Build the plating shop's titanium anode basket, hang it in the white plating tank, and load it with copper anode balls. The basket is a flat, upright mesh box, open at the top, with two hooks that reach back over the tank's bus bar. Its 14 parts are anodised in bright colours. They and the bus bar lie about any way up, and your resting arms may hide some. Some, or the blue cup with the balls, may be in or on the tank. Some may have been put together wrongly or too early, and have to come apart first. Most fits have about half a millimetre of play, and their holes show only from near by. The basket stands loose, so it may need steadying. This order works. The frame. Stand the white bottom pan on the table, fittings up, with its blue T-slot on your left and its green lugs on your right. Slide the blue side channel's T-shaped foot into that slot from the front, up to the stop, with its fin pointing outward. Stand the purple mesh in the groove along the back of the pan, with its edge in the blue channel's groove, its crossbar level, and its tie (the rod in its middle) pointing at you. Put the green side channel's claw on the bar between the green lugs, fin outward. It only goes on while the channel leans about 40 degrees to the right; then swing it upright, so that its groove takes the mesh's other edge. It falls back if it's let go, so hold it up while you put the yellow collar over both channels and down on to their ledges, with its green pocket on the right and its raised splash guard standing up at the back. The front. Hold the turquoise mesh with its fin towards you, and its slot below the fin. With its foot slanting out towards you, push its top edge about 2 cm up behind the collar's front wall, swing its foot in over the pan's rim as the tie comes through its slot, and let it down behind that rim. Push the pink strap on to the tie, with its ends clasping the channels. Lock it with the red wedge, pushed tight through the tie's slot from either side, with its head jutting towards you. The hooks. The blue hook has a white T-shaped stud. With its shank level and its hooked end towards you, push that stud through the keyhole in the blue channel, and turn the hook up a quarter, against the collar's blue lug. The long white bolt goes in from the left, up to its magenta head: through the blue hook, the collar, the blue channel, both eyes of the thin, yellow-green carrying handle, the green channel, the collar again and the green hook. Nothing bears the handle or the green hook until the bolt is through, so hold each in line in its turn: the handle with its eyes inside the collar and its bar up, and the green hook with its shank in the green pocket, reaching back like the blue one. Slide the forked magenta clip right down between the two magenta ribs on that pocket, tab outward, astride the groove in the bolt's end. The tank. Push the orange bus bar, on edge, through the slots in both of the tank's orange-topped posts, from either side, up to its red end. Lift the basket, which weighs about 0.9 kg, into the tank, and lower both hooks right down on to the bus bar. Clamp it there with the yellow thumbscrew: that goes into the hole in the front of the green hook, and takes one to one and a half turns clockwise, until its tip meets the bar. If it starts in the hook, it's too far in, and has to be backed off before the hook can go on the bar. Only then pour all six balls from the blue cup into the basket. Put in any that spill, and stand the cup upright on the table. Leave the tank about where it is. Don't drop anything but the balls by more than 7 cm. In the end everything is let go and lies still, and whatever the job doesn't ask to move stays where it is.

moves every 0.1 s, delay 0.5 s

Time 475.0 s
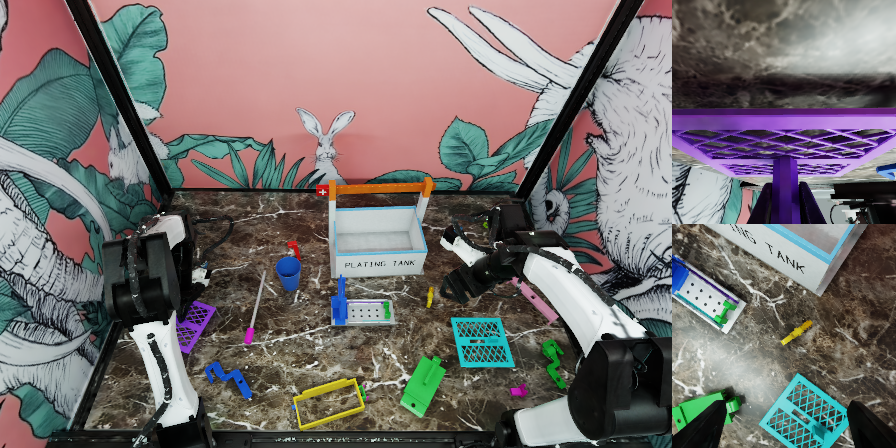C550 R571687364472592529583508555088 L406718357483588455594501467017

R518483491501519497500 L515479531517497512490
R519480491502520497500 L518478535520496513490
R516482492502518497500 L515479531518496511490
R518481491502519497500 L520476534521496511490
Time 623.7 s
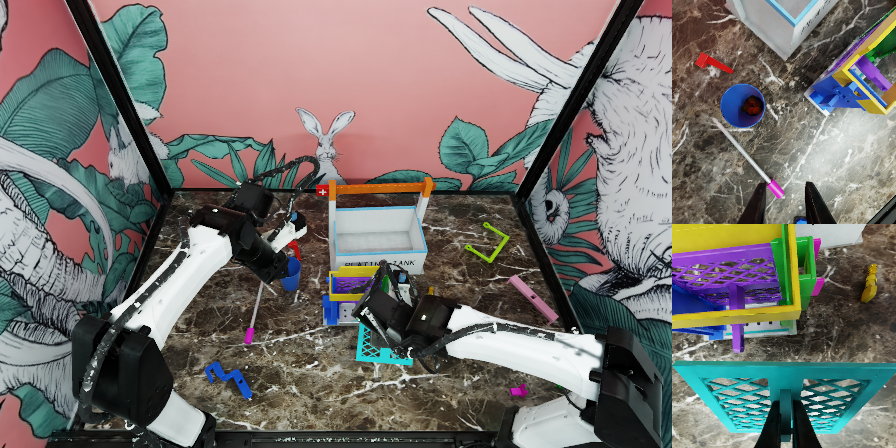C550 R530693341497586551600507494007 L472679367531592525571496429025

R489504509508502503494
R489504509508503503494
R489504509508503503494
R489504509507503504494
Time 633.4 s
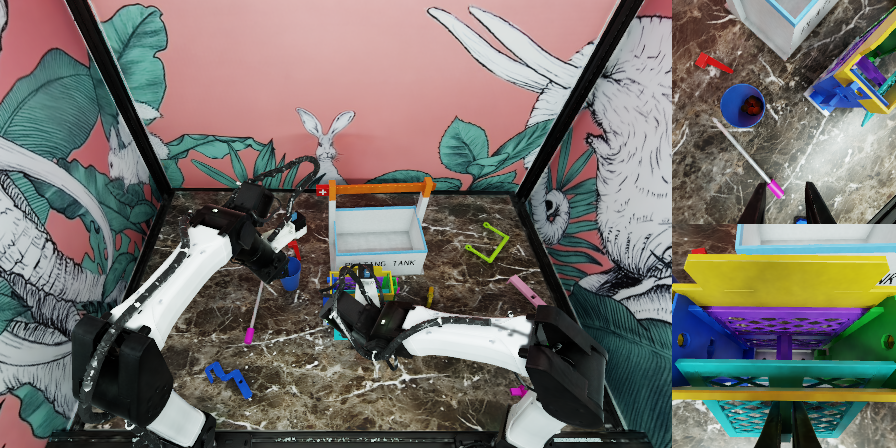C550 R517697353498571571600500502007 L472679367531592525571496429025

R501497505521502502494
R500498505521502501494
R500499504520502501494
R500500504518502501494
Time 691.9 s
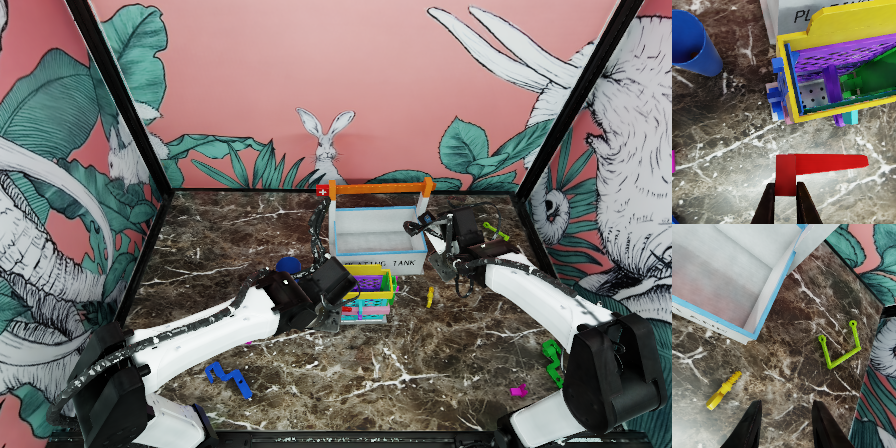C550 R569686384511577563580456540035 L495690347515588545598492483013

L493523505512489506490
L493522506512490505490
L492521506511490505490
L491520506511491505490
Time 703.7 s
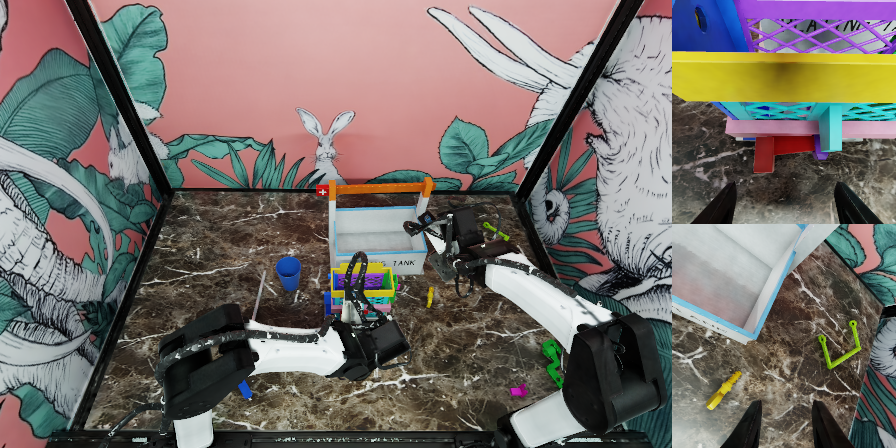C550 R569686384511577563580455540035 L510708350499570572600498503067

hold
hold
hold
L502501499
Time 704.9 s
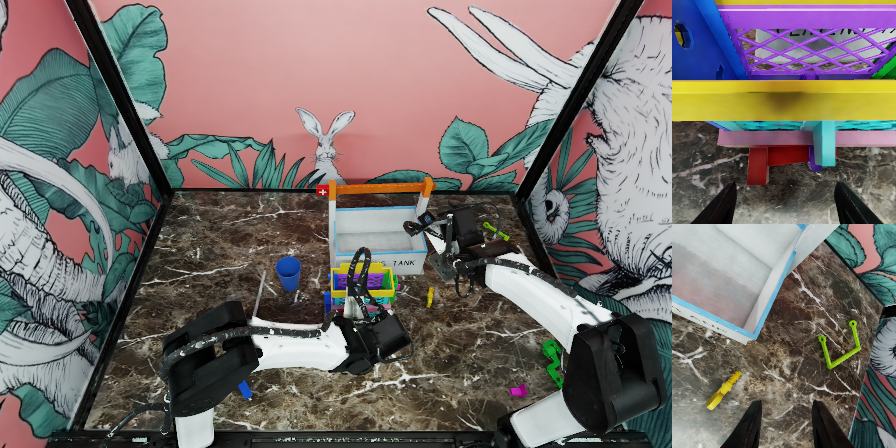C550 R569686384511577563580455540035 L511708352499570571600499502067

L502500509
L503499509
L502499507
L502498505
L503498503
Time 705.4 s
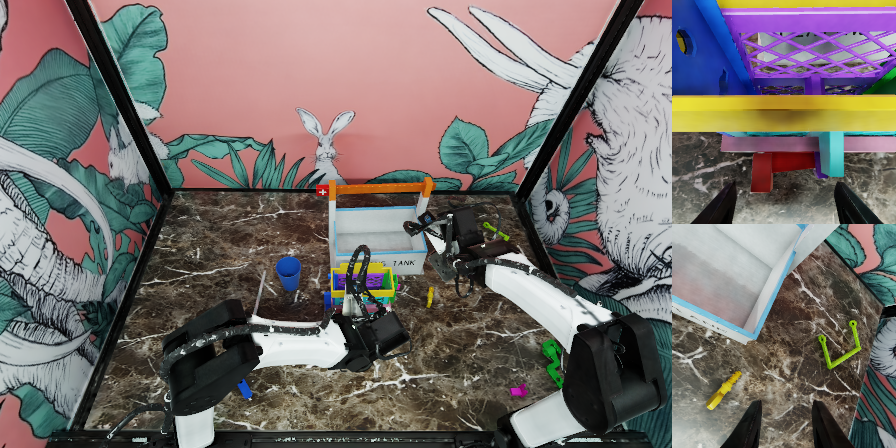C550 R569686384511577563580455540035 L510708353498571571600500502067

L503498502
L503498502
L503499502
L502499501
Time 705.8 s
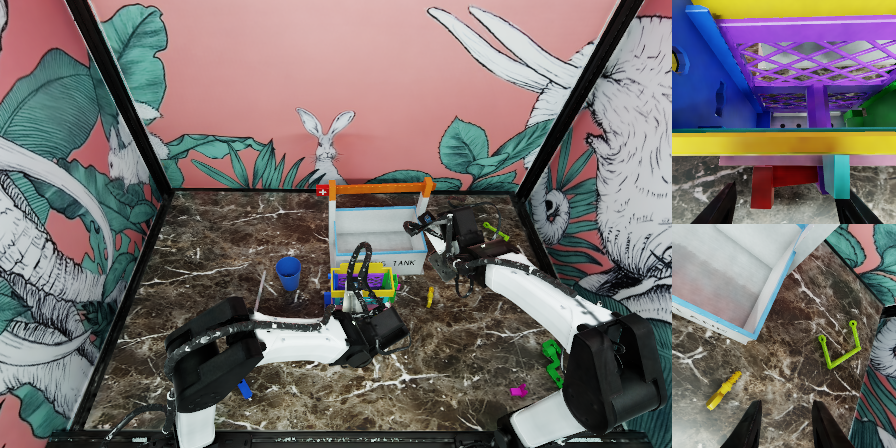C550 R569686384511577563580455540035 L510709355497571571600502502067

hold
hold
hold
hold
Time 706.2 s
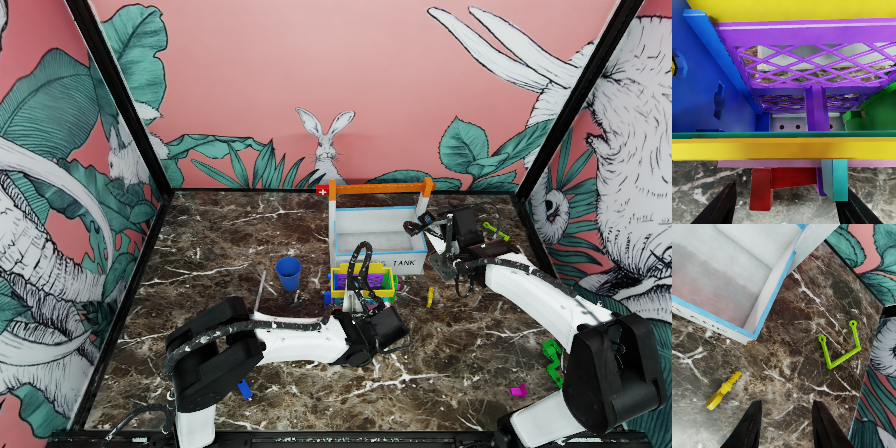C550 R569686384511577563580455540035 L510709355498570571600501502067

hold
L501501500501500500465
L504501500501500500465
L503501500501500500482
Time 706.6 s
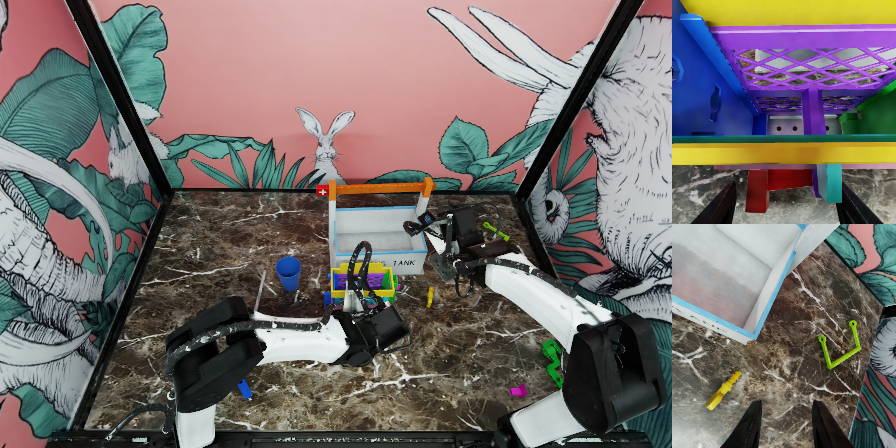C550 R569686384511577563580455540035 L511708356499570571600500502067

L501502499500499501491
L500502500500499501492
L500502500500499501492
L499502500
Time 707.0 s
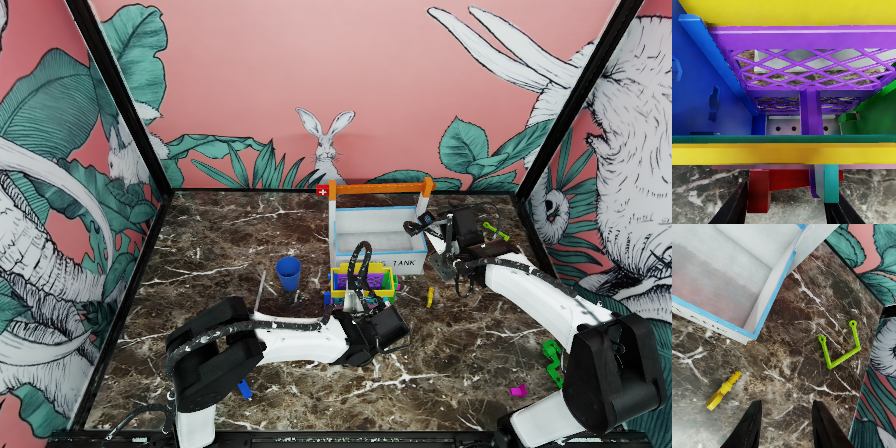C550 R569686384511577563580455540035 L511708356499570572600500501046

L500502499
L499502500
L499502500
L499502500
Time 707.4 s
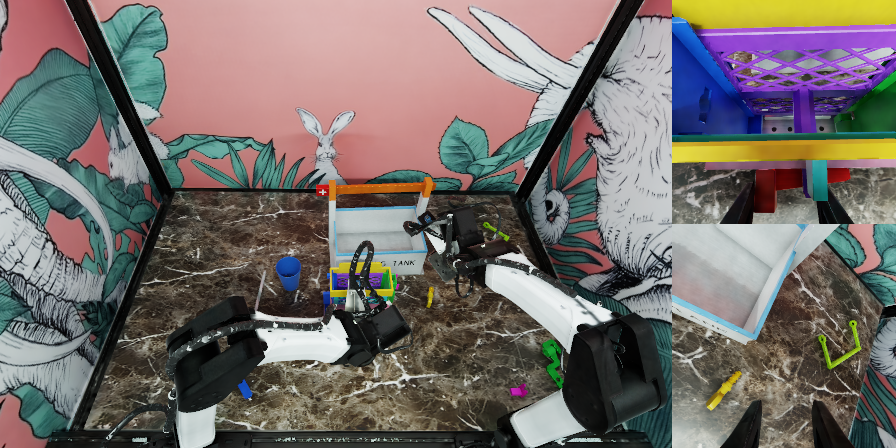C550 R569686384511577563580455540035 L512708356499570572600500501041

L499502500
L499502500
L499502500
L499502499
L499501499500500500514
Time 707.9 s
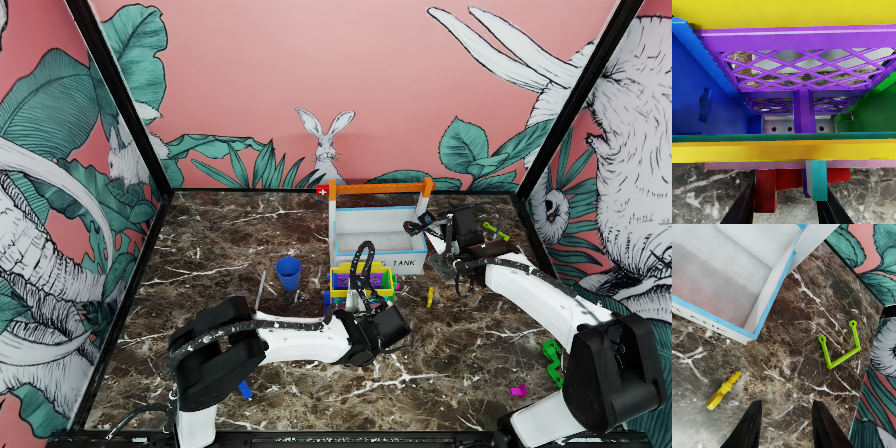C550 R569686384511577563580455540035 L512708356499570572600500501041

L499501499500500500514
L499501499500500500510
hold
hold
hold
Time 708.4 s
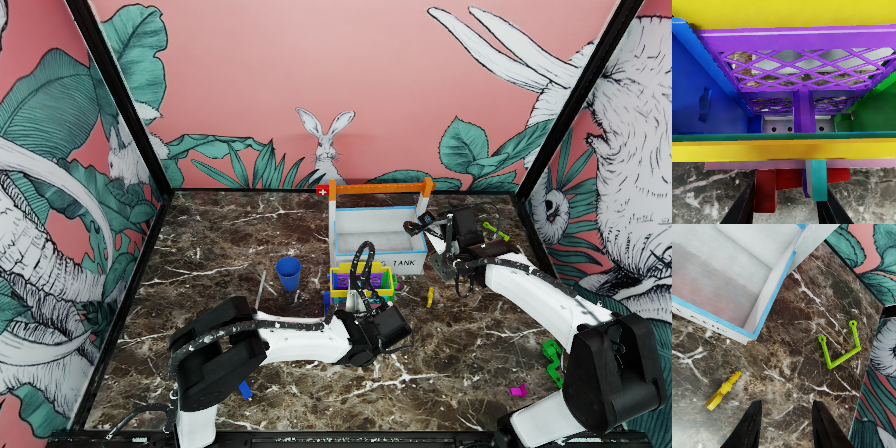C550 R569686384511577563580455540035 L512708356499569572600500502042

hold
hold
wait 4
L498500500
L498500500
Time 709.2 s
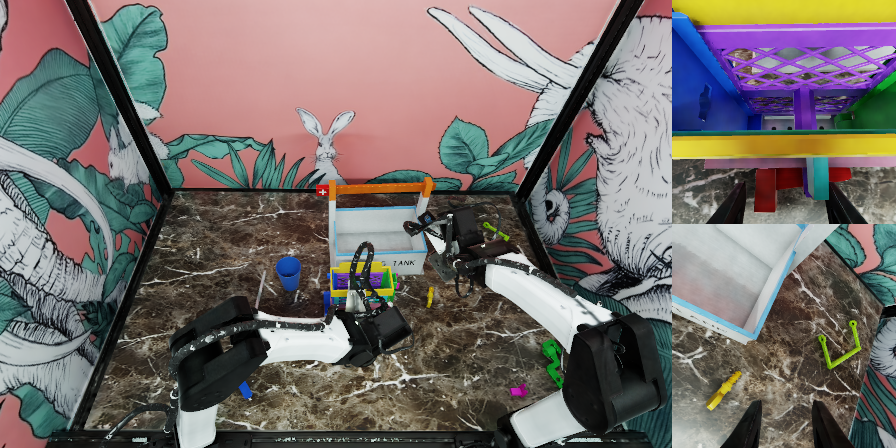C550 R569686384511577563580455540036 L512708356499569572600500502053

hold
hold
hold
hold
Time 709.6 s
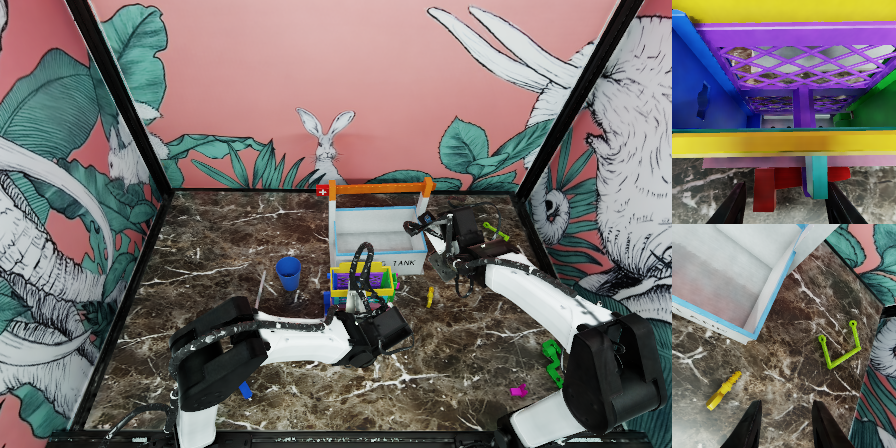C550 R569686384511577563580455540036 L512709356499569572600499502053

hold
L501497501
L503496501
L503496501
L503496501
L503496501
L503496501
L503496501
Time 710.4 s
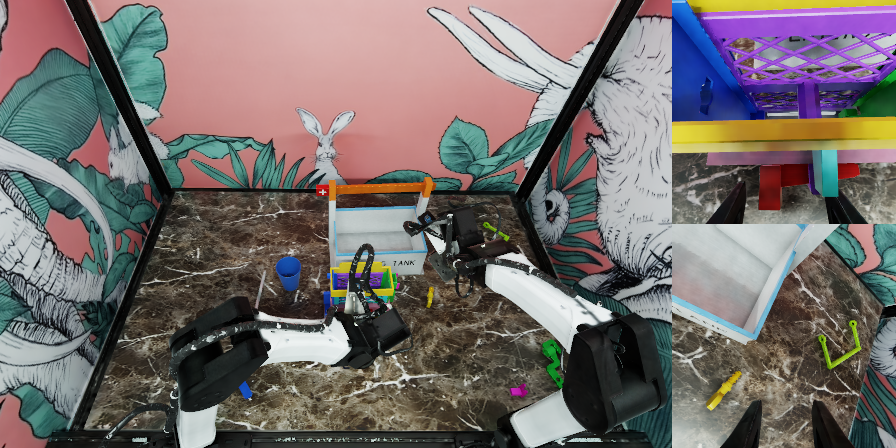C550 R569686384511577563580455540036 L511710355498570572600501502053

L503496501
L503496501
L502497501
L501498501
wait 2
L501499495
L501499489
L499499486
L498499483499499500500
L493500483499498500500
L488502485498497500500
L480503485496496500500
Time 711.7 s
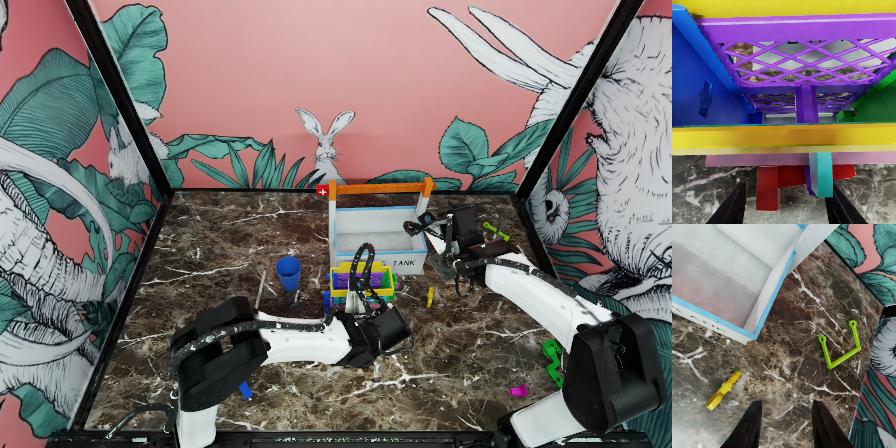C550 R569686384511577563580455540036 L512709355498570572600501502053

L472505484493495500500
L462508483489494499500
L456510483486493498500
L451512484483491498500
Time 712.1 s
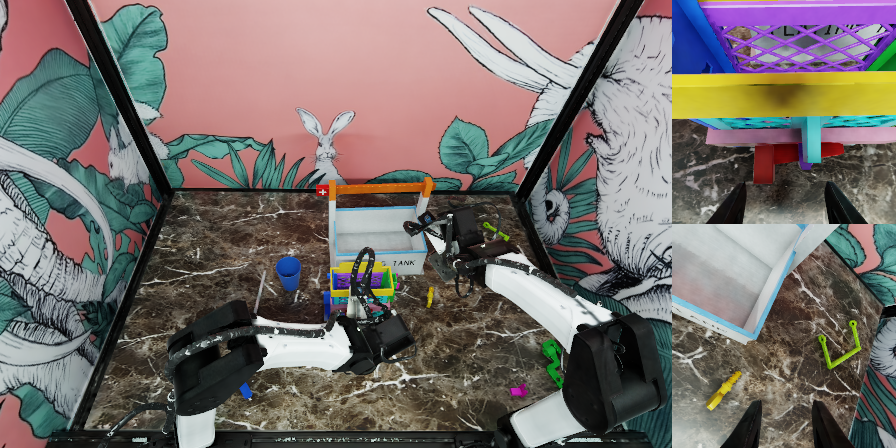C550 R569686384511577563580455540036 L513708351499570571600499502053

L450513483482491498500
L463514484485494499500
L462515482484494499506
L460515481482494498506
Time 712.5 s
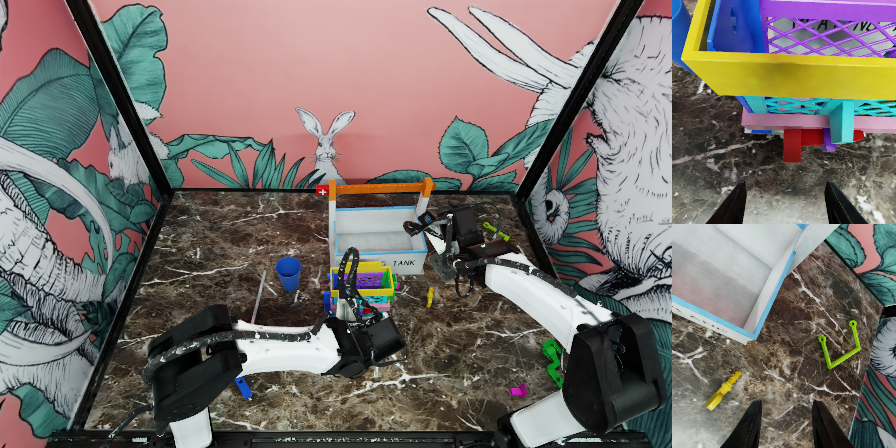C550 R569686384512577563580455540036 L506706348499573568600496507053

L458515481482494498500
L456513480482493498505
L456514478481494498505
L457515478481495499500
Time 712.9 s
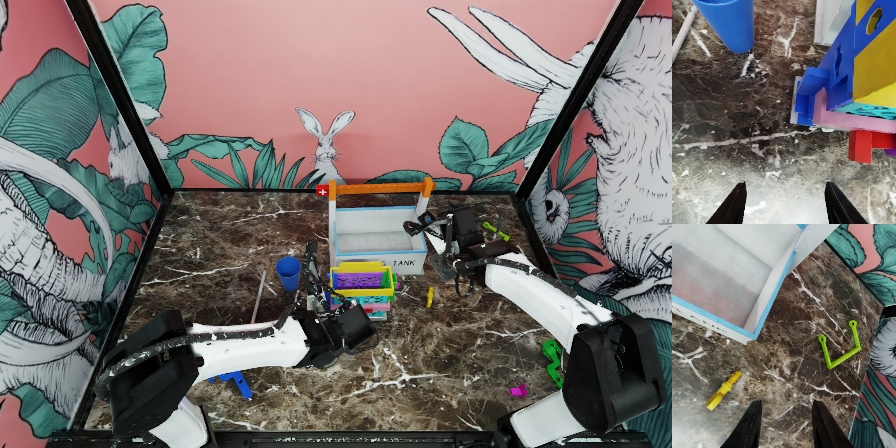C550 R569686384512577563580455540036 L493706346496581558598492517055

L456515477480496499505
L457515476479496498500
L458515476480497498500
L458515474479497498500
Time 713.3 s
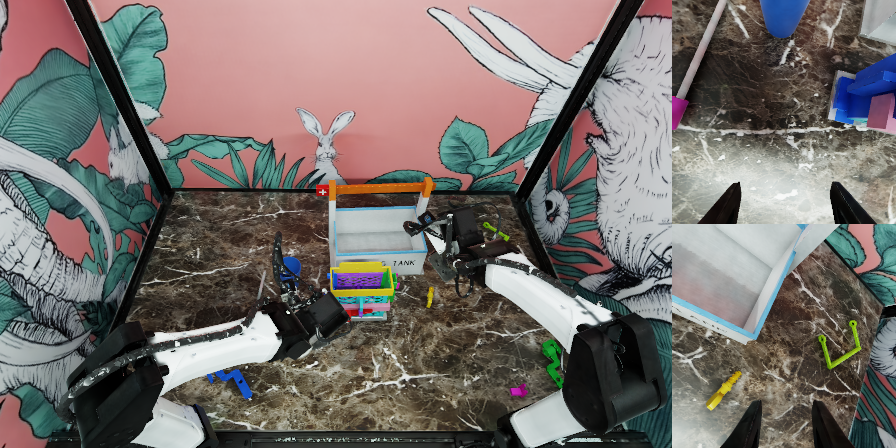C550 R569686384512577563580455540036 L481706344496588547596489527062

L459514473479498497500
L462514473479499497500
L462514472479499496500
L464513472479499495500
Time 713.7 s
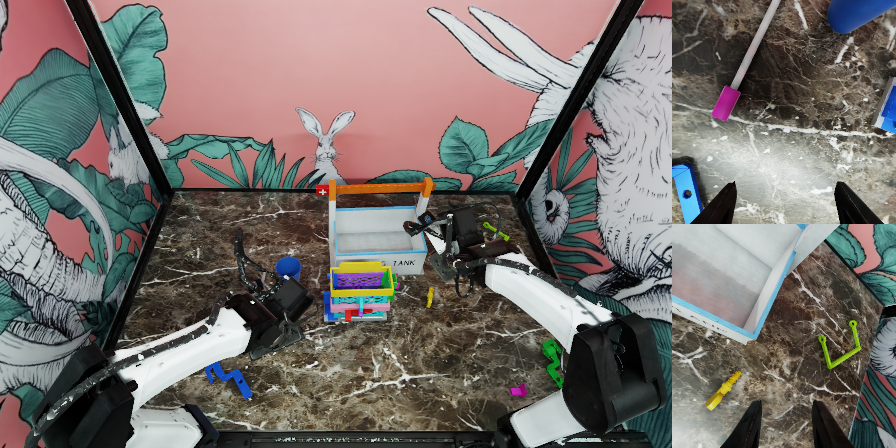C550 R569686384512577563580455540036 L467707342496594535591489539067

L467513473480500495500
L480511476483502495500
L486510478485504495500
L489509480486503495500
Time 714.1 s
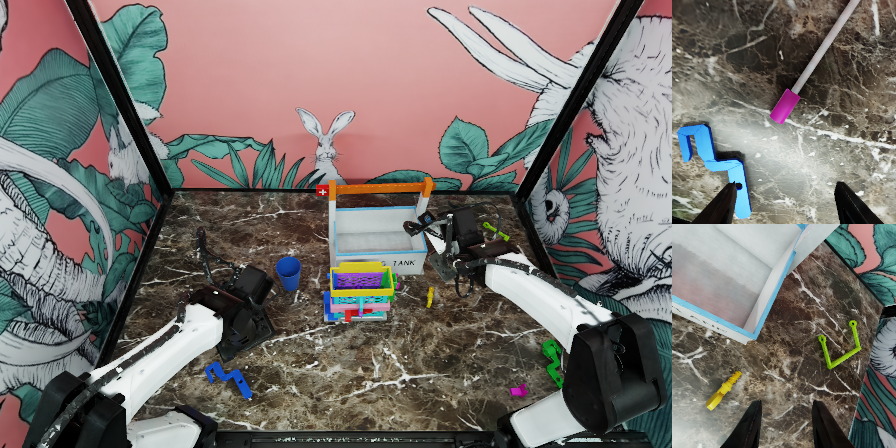C550 R569686384512577563580455540036 L452707339497598521586492550067

L488507483487501495500
L490506485489501495500
L493504488491501495500
L495503490492501495500
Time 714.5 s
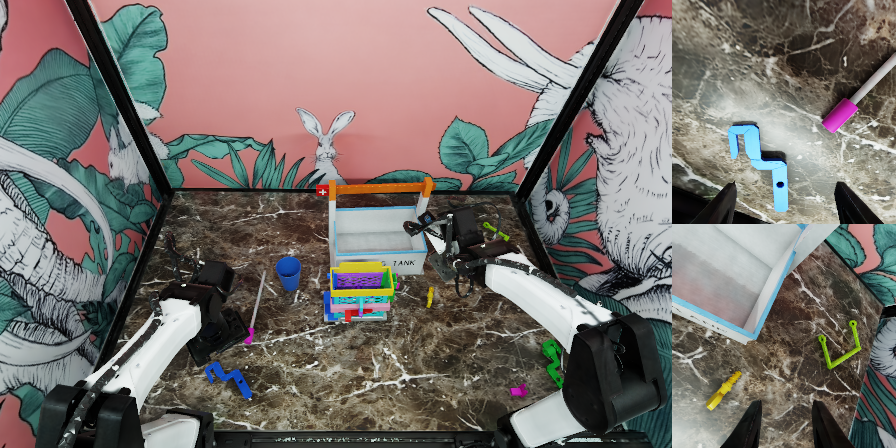C550 R569686384512577563580455540036 L441709335499600508583496556067

L496503490492501495500
L497504490492501496500
L497504490492501496500
L499503491493501496500
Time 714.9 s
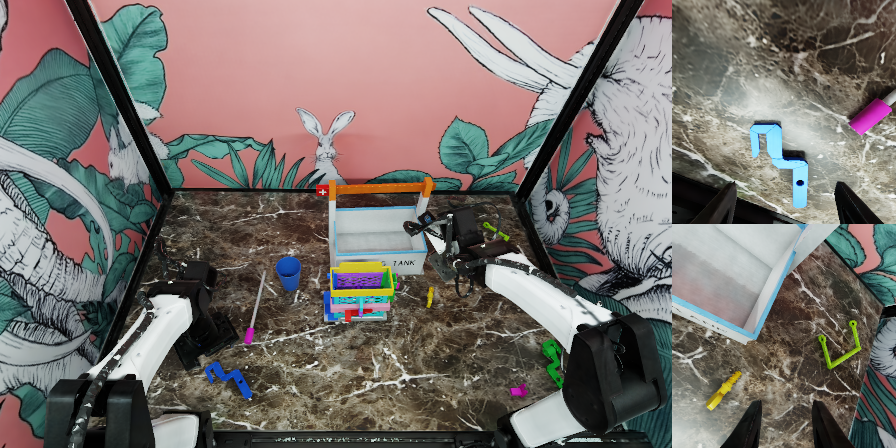C550 R569686384512577563580455540036 L435710332501600500581499558067

L501503492494501496500
L503503492494501496500
L505503492494501496500
L505503492495501496500
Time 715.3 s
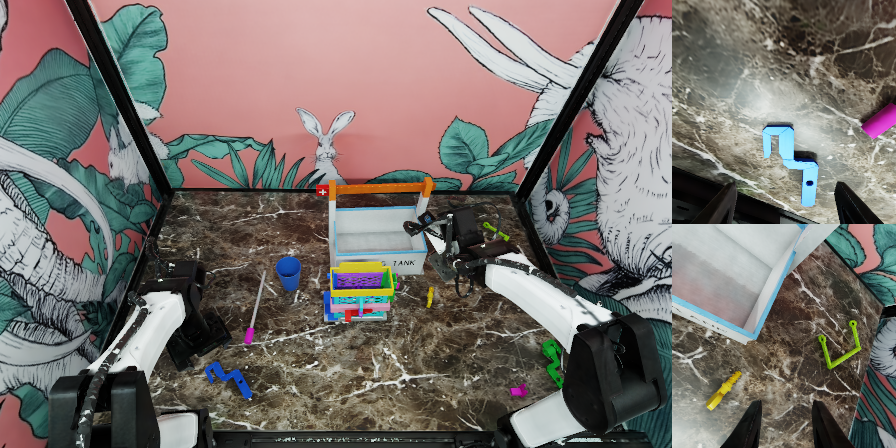C550 R569686384512577563580455540036 L432710331503600497581500559067

L505503493495500496500
L505503493495500496500
L504503494496500497500
L503502495497500498500
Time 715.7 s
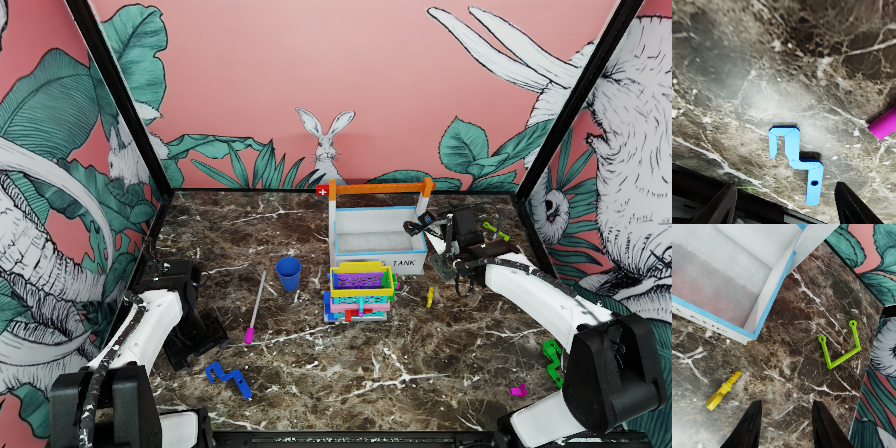C550 R569686384512577563580455540036 L431710331503600495581500559067

L502501497
L501501498
hold
hold
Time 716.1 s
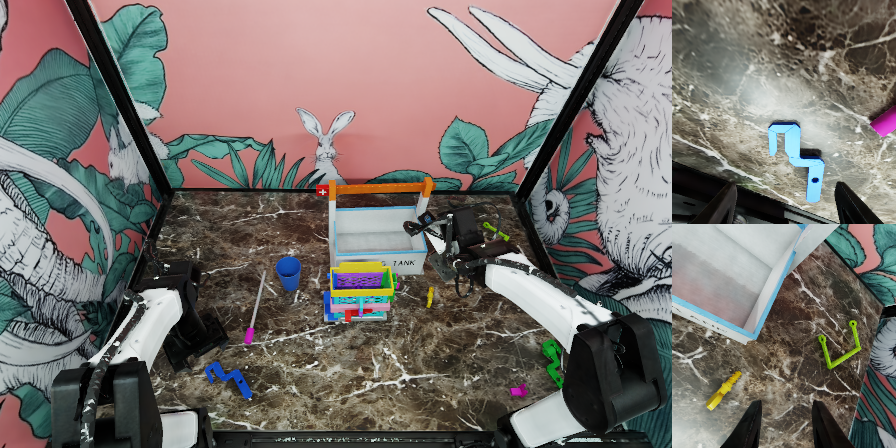C550 R569686384512577563580455540036 L432711330505600493581500559067

hold
hold
L500512497
L501522496
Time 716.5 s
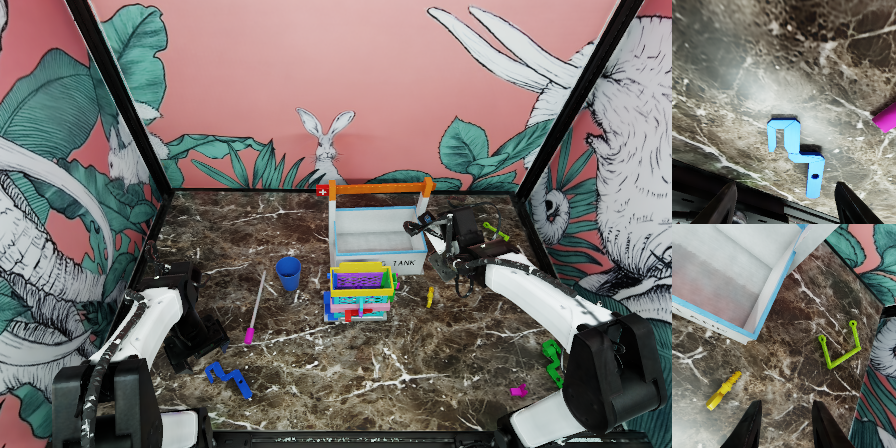C550 R569686384512577563580455540036 L432711329507599491581500559067

L502528495
L502526497
L501521502
L501517504
L501515503
L501511502
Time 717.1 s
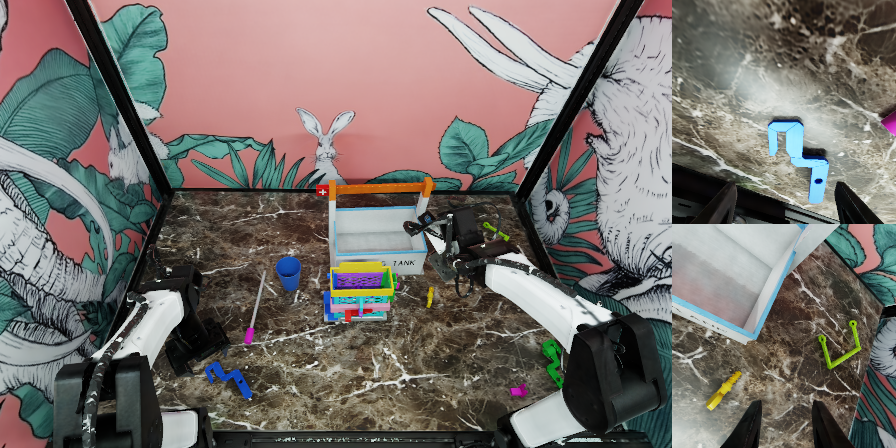C550 R569686384512577563580455540036 L432714327507599489581500559067

L501510501
L502511501
L502512499
L502513499
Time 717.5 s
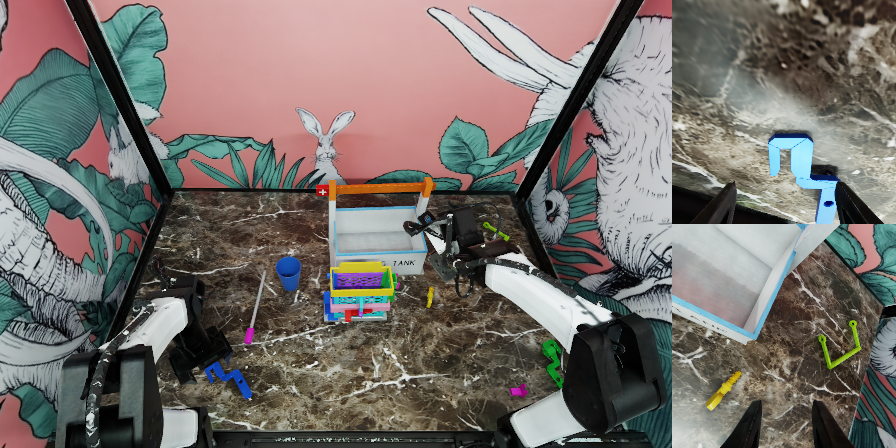C550 R569686384512577563580455540036 L433720326507599489581501559067

L502510500
L501507500
L501505500
L501504499
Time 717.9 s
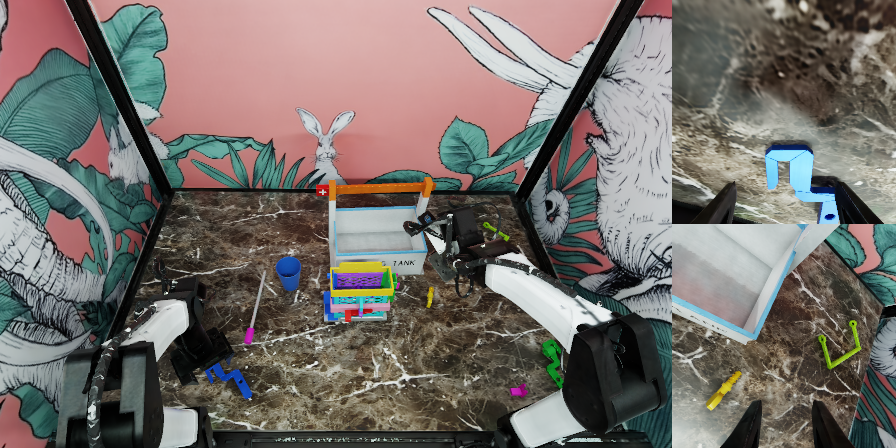C550 R569686384512577563580455540036 L433723327507599490581500558067

L501504498
L501504498
L501503499
hold
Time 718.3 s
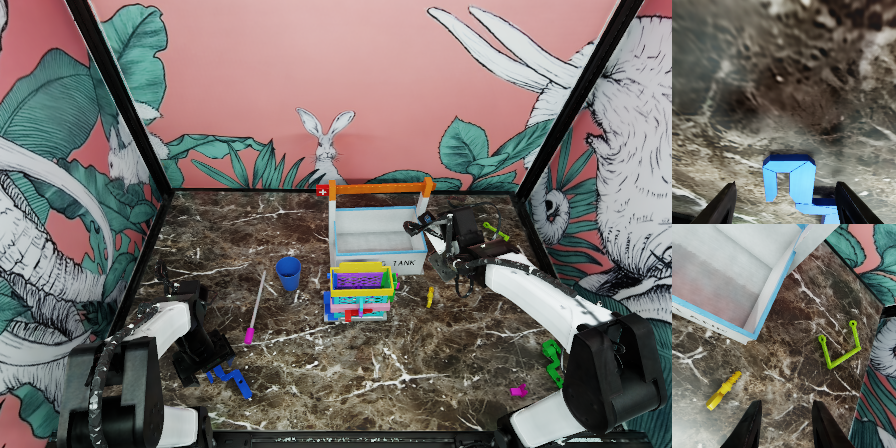C550 R569686384512577563580455540036 L433725327507599490581500558067

hold
hold
hold
hold
